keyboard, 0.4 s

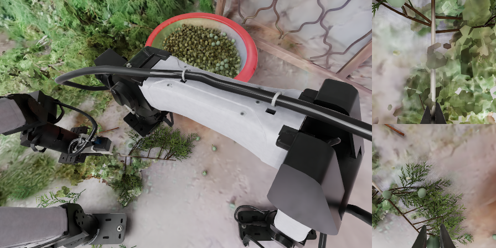R -92 462 198, -12 99 11, 64 0 77, 13. L -259 547 140, 42 91 -5, -9 -2 -100, 3. Camera 571, 1 92 40, 100 -2 0

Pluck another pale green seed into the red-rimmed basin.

R> d13 r46 w28 i1 e5 j1 x2 L> x3
